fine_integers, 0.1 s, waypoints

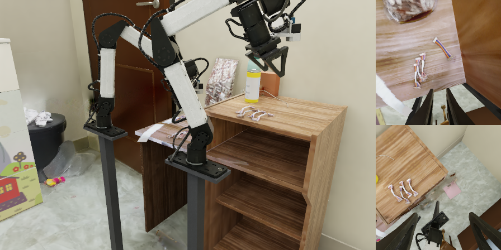R 135 -416 394, 37 -31 -88, -64 -77 0, 94. L 294 22 144, 33 -17 -93, -23 -97 10, 23. Camera -644 -741 523, 73 59 -35, 63 -77 0
13545,-41588,39388,27113,-9826,6969,9400,29394,2245,14406,29385,-3126,5263,2318

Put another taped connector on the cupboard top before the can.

13576,-41589,39423,27215,-9627,7008,9400,32320,5436,8501,29730,-4232,6240,2210
